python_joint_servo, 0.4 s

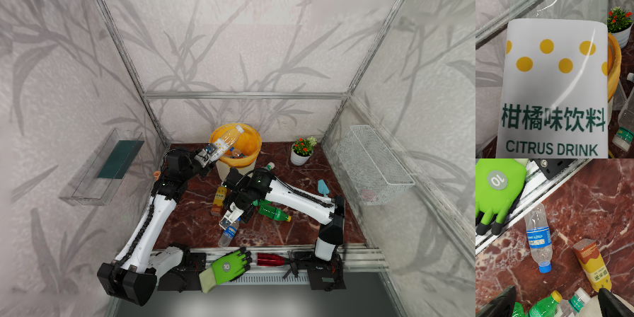R joints 63 106 106 -74 -13 -77, 143 78 208, -9 36 -93, 60 76 24, 75. L joints -14 63 66 -24 17 32, 340 169 345, 80 -50 -34, -60 -69 -40, 50. Camera -122 68 888, 64 -1 -77, -1 -100 1
right.servo_j([1.107, 1.845, 1.851, -1.285, -0.233, -1.352])
right.gripper.move(0.075)
left.servo_j([-0.242, 1.108, 1.152, -0.415, 0.291, 0.557])
left.gripper.move(0.050)

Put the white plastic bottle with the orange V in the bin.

right.servo_j([1.087, 1.993, 1.819, -1.332, -0.293, -1.494])
right.gripper.move(0.074)
left.servo_j([-0.214, 1.362, 1.318, -0.167, 0.412, 0.651])
left.gripper.move(0.046)
